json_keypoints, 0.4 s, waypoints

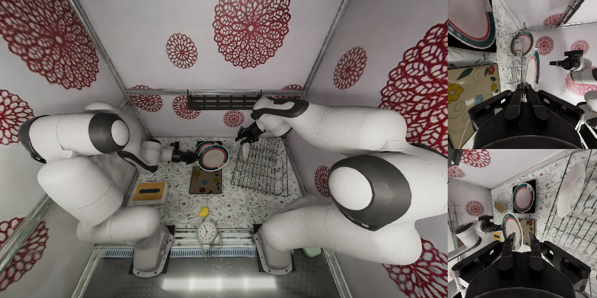R 435 -153 295, 6 61 -79, -3 -79 -62, 32. L 397 96 176, 0 -97 -23, -1 -23 97, 5. Camera -127 -51 896, 64 -1 -77, -1 -100 0
{"right": {"points": [427.7, -226.9, 389.7, 435.7, -132.9, 311.1, 434.3, -173.5, 279.4]}, "left": {"points": [397.0, 213.3, 202.9, 396.6, 93.6, 187.9, 397.0, 99.3, 163.4]}}

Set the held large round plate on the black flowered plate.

{"right": {"points": [447.2, -203.4, 377.5, 467.3, -141.7, 273.3, 462.2, -190.6, 256.3]}, "left": {"points": [351.7, 243.3, 169.4, 351.7, 134.0, 118.9, 351.8, 143.9, 101.3]}}
